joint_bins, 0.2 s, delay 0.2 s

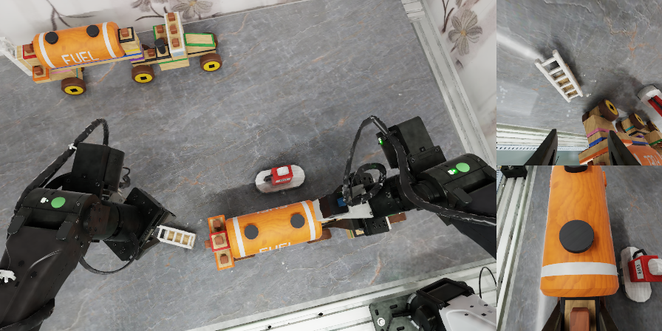R joints 10 76 48 -52 -44 -75, 210 -149 128, -1 71 -71, 100 -1 -2, 31. L joints -21 93 68 -61 22 -61, 257 146 114, -7 -36 -93, 65 -72 23, 50. Camera 162 7 759, 26 -6 -96, -22 -98 0

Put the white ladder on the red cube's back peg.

128 128 128 128 128 128 0 127 132 125 133 125 109 140
